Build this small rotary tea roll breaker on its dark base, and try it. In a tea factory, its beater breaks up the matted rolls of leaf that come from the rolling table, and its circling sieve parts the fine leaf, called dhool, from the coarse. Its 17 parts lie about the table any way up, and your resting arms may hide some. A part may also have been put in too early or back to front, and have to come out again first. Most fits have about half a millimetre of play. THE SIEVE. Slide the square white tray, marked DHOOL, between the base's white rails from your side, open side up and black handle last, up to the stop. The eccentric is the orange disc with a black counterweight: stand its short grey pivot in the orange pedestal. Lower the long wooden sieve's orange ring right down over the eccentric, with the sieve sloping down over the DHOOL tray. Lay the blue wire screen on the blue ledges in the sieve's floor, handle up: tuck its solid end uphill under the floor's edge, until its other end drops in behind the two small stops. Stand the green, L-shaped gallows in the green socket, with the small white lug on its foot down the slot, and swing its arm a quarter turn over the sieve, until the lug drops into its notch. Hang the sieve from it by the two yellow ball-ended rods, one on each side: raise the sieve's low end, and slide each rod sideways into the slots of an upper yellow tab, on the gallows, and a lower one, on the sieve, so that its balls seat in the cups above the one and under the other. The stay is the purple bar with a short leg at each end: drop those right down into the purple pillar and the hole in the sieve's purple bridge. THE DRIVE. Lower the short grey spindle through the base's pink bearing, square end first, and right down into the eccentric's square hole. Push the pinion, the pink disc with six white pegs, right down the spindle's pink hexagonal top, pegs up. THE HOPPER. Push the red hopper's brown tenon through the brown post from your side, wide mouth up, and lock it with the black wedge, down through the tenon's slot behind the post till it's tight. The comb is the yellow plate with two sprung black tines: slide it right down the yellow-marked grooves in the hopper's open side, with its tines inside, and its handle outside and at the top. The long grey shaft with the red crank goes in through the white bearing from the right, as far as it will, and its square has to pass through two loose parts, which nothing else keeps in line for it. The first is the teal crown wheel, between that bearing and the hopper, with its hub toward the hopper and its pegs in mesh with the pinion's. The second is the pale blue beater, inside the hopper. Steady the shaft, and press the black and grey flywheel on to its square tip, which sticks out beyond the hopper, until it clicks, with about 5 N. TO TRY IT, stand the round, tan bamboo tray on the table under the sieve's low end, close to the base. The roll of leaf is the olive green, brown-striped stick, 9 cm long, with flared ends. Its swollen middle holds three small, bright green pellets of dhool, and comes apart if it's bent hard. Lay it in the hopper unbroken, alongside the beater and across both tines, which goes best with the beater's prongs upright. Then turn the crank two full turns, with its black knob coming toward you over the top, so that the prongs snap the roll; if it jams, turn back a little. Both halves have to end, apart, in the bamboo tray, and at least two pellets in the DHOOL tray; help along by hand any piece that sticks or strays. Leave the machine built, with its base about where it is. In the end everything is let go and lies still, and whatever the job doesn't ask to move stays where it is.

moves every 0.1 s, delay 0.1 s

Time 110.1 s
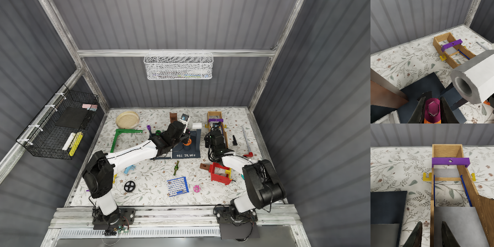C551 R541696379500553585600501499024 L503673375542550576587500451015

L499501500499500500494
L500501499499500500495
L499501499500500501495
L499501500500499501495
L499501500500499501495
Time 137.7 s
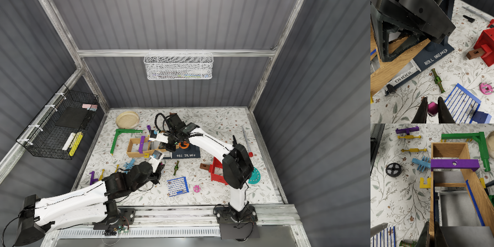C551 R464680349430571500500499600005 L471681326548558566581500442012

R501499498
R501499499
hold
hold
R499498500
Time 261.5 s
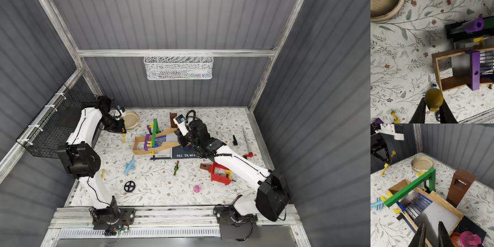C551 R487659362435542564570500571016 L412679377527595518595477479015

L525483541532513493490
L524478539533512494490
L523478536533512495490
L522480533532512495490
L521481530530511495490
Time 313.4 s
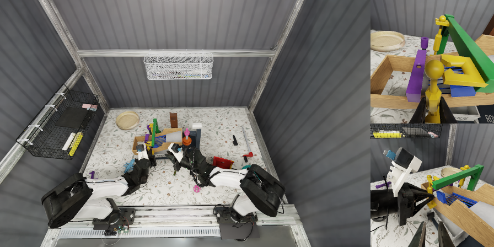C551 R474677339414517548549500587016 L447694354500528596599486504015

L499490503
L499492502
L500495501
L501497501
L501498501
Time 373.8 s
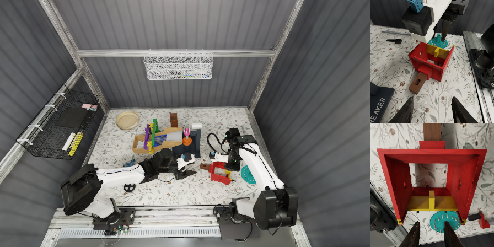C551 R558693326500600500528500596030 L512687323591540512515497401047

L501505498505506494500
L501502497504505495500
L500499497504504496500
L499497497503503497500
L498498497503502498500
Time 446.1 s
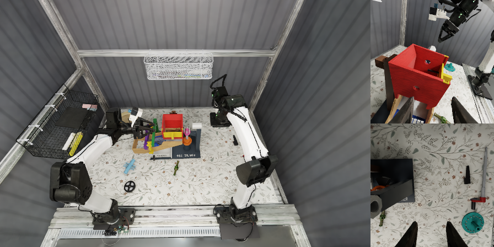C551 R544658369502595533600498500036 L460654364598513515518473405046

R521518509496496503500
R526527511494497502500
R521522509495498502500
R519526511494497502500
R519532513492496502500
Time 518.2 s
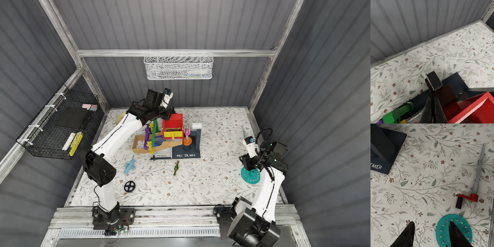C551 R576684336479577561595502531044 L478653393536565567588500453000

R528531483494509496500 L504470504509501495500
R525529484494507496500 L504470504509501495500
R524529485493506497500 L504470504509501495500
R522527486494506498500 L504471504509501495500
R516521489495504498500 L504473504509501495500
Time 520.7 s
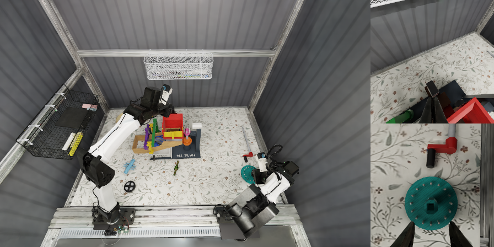C551 R596706323496586550600500508044 L479646394540557572588500452000

L500503500
L500503500
L500502500
L500502500
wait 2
R500508505
R500514509
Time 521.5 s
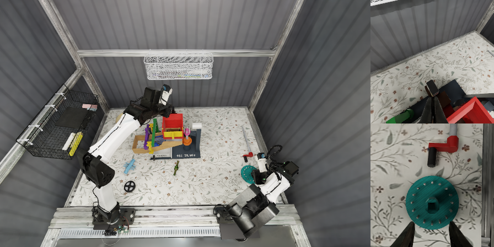C551 R596706323495587550600501508044 L479646394539558571588500452000

R500516511
R503513512
R506508513503502497500
R506507512503502497500
R505506511502502497500
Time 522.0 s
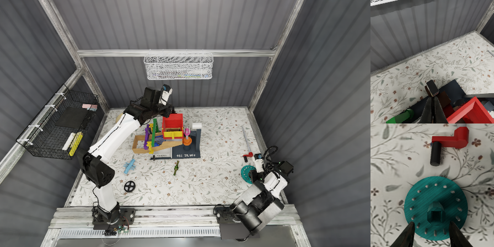C551 R595713325494587548600502509044 L479646394539558571588500452000

R505505511502502498500
R505505511502502498500
R505506510502502498500
R504504508502501498500
R504501507
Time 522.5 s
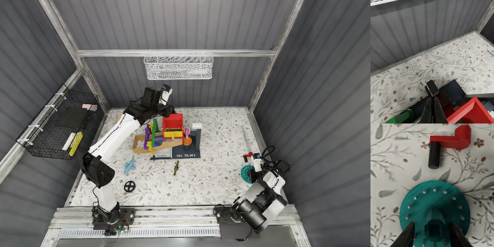C551 R595716327495587548600502508044 L479646394539558571588500452000

R504498506
R503498506
R502498505
R502498505
R502499504
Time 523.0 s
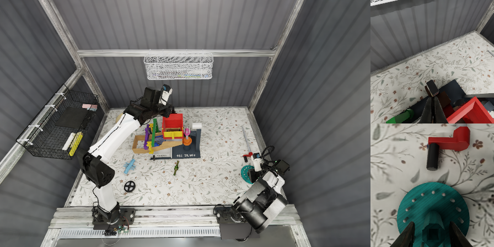C551 R595716328496587549600501508044 L479646394539558571588500452000

R502499502
R501499501
hold
R500500500500500500460
R500500500500500500460
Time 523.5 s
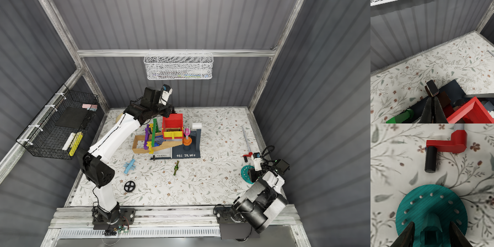C551 R596716328496587550600500507034 L479646394539558571588500452000

R500500500500500500477
R500500500500500500480
R500500500500500500480
R500500500500500500480
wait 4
R500488500 L496499490503502504530
R500476500 L491497479507504507530
R498466500500499500490 L488492467511505510521
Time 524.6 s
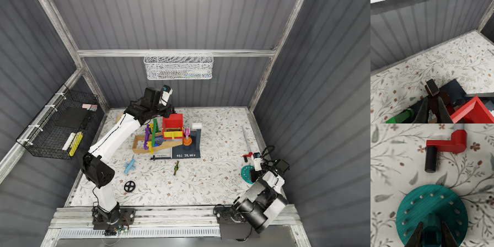C551 R595715328496587549600501507021 L478651392538561570587502451029

R498460502500497499490 L487474460517507510500
R489465502499493499490 L488471455518507512500
R479472501496489499490 L488473457519507512500
R481483499496491500490 L492478473516504509500
R477480500496489499490 L493481476515503508500
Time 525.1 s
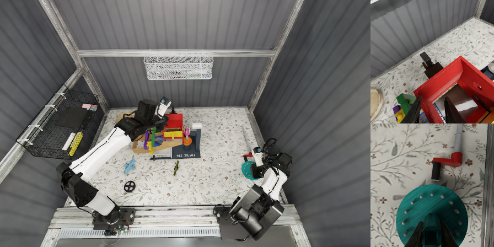C551 R592703330493587548599499515021 L474648375537556574580521444029

R473476502496488498490 L494483477515503508500
R474475504498488497490 L494488477513502507500
R473473504498489497490 L494484476513502506500
R471475503497490498490 L495481479513501505500
R465472505496489498490 L495484477513502505500
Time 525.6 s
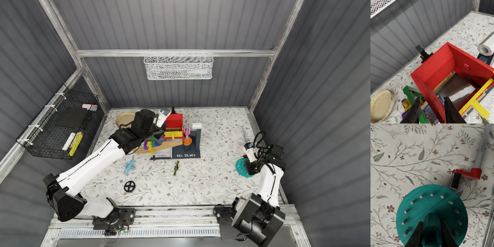C551 R581697332487590543595498532021 L473647366535551579575535444029

R474477503498493499490 L496486483511501504500
R475477502498495499490 L495488484510501503500
R472478502497495498490 L496488484511500503500
R465473505497492498490 L497490479511501504500
R475477504499495498490 L498488483509500503500
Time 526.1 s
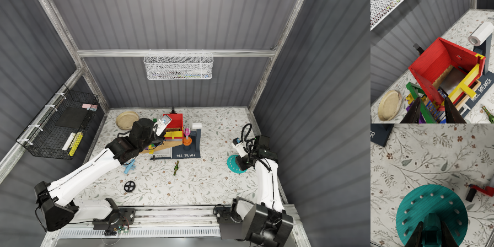C551 R567689335483591537588497547021 L472648358535547581569546444029

R477480504498497499490 L497487484510500503500
R473483504496496498490 L497489484510499503500
R465478507496493498490 L498494479510500504500
R475481506498496499490 L498491484509500503500
R477482505498497498490 L498492483510499503500
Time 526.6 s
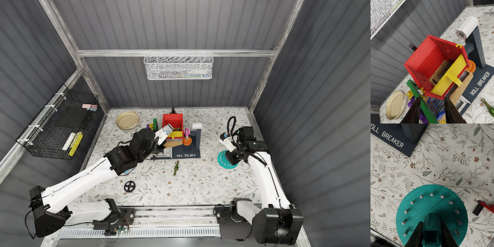C551 R555683338480592533582498557021 L473649351534544583564553445029

R473482505498495498490 L499494480512499504500
R464479508498492498490 L502498474513500505500
R474482507499495499490 L500494481511499503500
R476484506498495498490 L501494482512498504500
R473484506497494497490 L504498480513498505500
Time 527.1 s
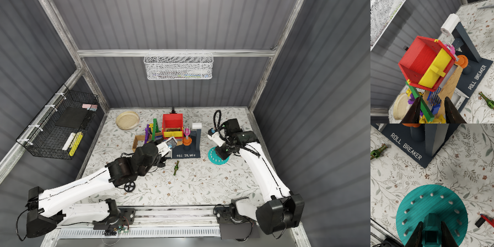C551 R542677341479594527575498566021 L476652342534538586557565449029

R464482508497490497490 L508505473515499507500
R474485507498493498490 L504501481512498505500
R477488505498493498490 L506501485513496504500
R476488504498491498490 L511502486515496505500
R470487506497488497490 L517512483515497507500
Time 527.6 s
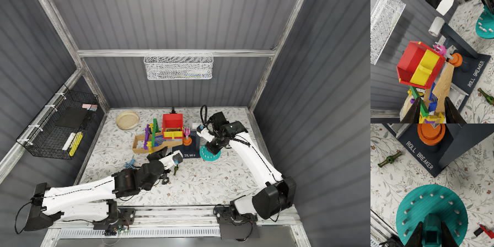C551 R530674344478595521567499575022 L481657332534531589548576456029

R470490506497485497490 L523519485515497509500
R472493505496483496490 L524517490515496508500
R483496501497486497490 L516507496512495504500
R492496498498490498490 L514503499511496502500
R500496496499494499490 L513501501511496501500
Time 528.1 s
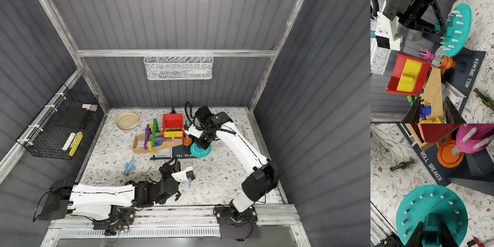C551 R518672347478597514553500585022 L491668326531523592533588467029

R501494497500496500490 L516505501510497502500
R500493498500497501490 L516508501508497503500
R499493499 L514505502507498502500
R499494499 L512501503507498500500
R499497499 L512500503506498500500
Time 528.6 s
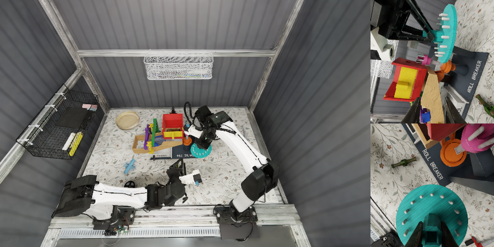C551 R518671346478597513551500586022 L497673327528516595527593476029

L511500503506498500500
L510500504505498500500
L511499505505498499500
L511498505505498499500
L511496506504498499500
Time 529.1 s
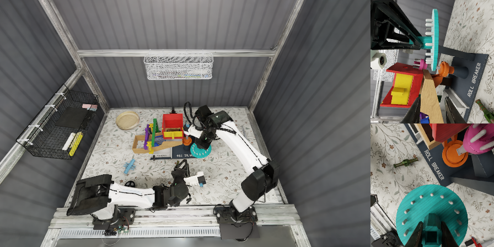C551 R518670346478597512549501587022 L502678328528512595522596481029

L510494505504498498500
L508492506503498497500
L507494506503498497500
L507495507503497498500
L507495507503498498500
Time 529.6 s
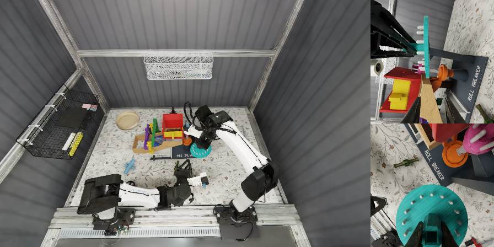C551 R518670346478597512549501587022 L504679329528510596520597484029

L505494505502498498500
L502492504502498497500
L502491503501498496500
L502492503501498496500
L502493503501498497500
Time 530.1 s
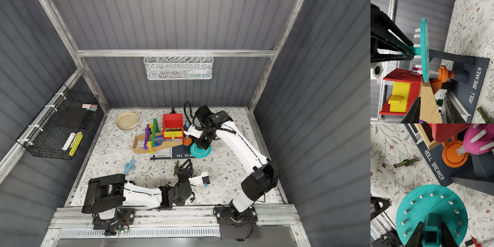C551 R518670346478597512549501587022 L506679330527509596519597486029

L501494503501498497500
L501495502501498498500
L500497502
hold
hold
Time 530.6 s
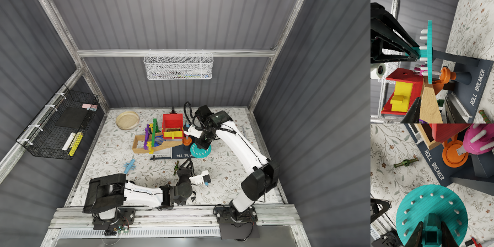C551 R518670346478597512549501587022 L506678330526507596522597487029

hold
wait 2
L502500508
L504500515500501499500
L505500517
L506500515
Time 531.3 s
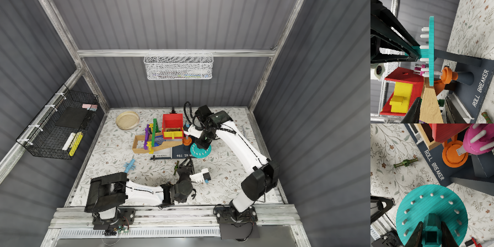C551 R518670346478597512549501587022 L506678335523507597522597488029

L508500510500504500500
L508499508500504499500
L508499508500504500500
L507500507499503499500
L507500507499503500500
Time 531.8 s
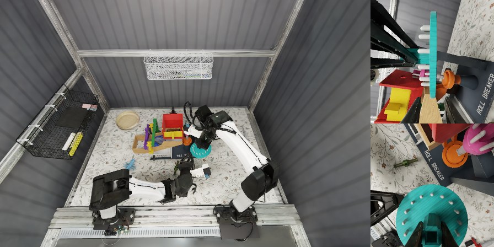C551 R518670346477597512549501587022 L507678339524507597522597488029

L507501507499503500500
L506502505499503500500
L504503502499503501500
L504503499499503501500
L504503498
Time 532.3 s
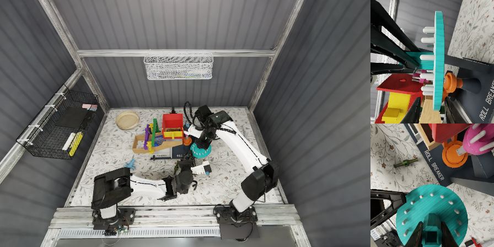C551 R518670346477597512549501587022 L508678341524507597523596487029

L503502498
L503502499
L502502499
L501502499
hold
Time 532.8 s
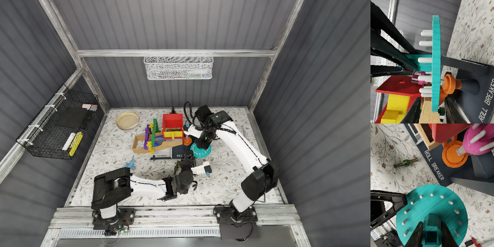C551 R518670346477597512549501587022 L509678341526508596522596486029

hold
L499500500500500500471
L499500500500500500471
L499500500500500500487
hold
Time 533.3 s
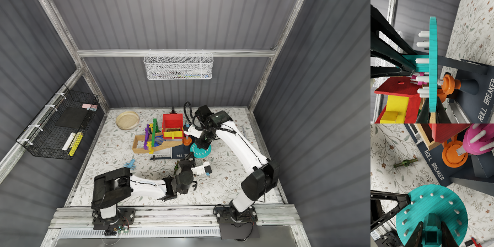C551 R518670346478597512549501587022 L509678341527508596522597486005

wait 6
R500500500500500500516
R500500500500500500516
R500500500500500500514
hold
L500498500
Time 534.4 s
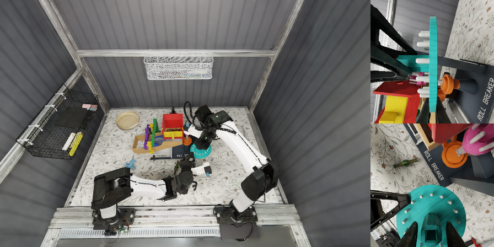C551 R518670346477597512549501587036 L509679341527508596521597485005

L500498500
R503490498 L500497500
R506480497 L500498500
R508471495 L500498500
R511469491 L500498500
R510483489496499498500 L500498500
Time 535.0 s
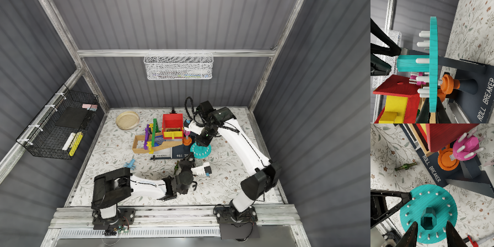C551 R518661347475595517550498586036 L509679341527508596521597485005

R509496489495499497500 L500498500
R507506489494499497500 L500498500
R505506492495498497500 L500498500
R503505494496498498500 L500498500
R503505495497498498500
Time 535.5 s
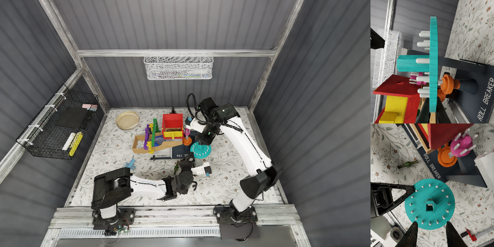C551 R520659346477596514551499586036 L509679341527508596521597486005

R502503497 L500498500
R501502498 L500498500
R501501498 L500498500
hold
hold
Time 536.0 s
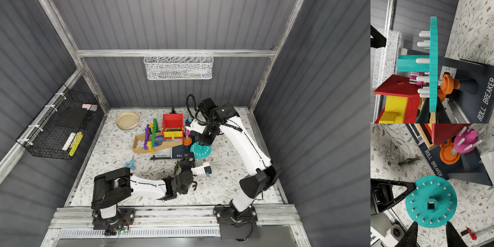C551 R521659345478597512549500587036 L509679341527508596521597486005

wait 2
R511499503501508500500
R522497506502515500500
R535499509503520500500 L500494494499499496495
R542498510505522500500 L500489489497498492495
R538496509506518500500 L500487487496497491495
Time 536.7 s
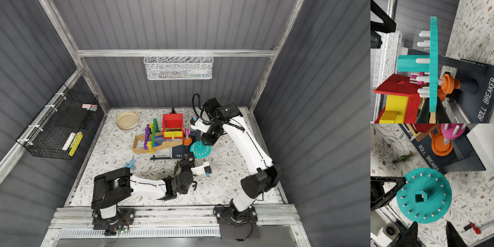C551 R529662346480597513562502579036 L508678341526508596523596486005

R537499510507516500500 L501484485495497490495
R537504512507515499500 L501485485495497489495
R540509513506515499500 L500488485494497490495
R541510515507514499500 L499488485494496490495
R540511515508513498500 L499487485493496489495
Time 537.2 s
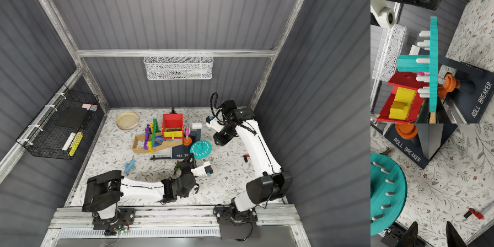C551 R545666349484597518577501564036 L509671335524509597536591482005

R540511515508512498500 L499486485493495489495
R539511516508510498500 L498485487493495488495
R539512517508510498500 L497486488493494489495
R538514516508509498500 L495486489493494489495
R525507512508505498500 L495493492495495493495
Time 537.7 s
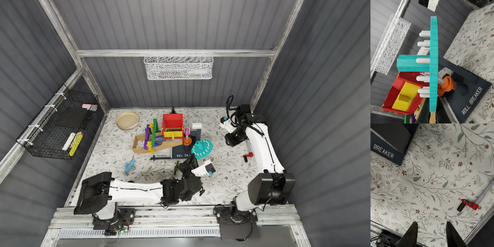C551 R560673352488597521586499550036 L510664331522512597551583478005

R524508513508505498500 L494492493495495492495
R527509514508506498500 L495491495494495491495
R533515514507508498500 L496485495494494489495
R526510512507507498500 L496488495495495492495
R524512514507506498500 L494491497496495492495
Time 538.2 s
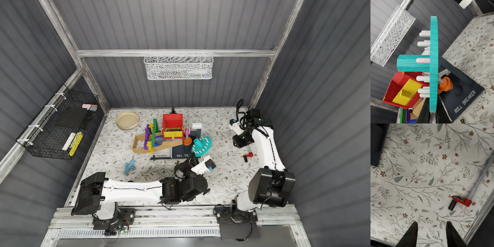C551 R574681355493596526592497539036 L510656329518516597565572476005

R526516515506507498500 L493493499495494492495
R533522516505509499500 L494488501495493490495
R526517514505507499500 L495489501496494492495
R524518515505506499500 L495495505496494492495
R525519515506507498500 L495501508495493494495
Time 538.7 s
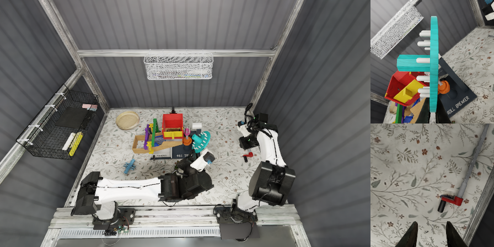C551 R583688357496596528595495530036 L509650329516518597576561476005

R530524516505509498500 L496498512495493492495
R534530516505512498500 L497497519494491488495
R534530517505513498500 L498502524493490487495
R525519515506510498500 L501509519494493492495
R522515514506510498500 L501513523494493491495
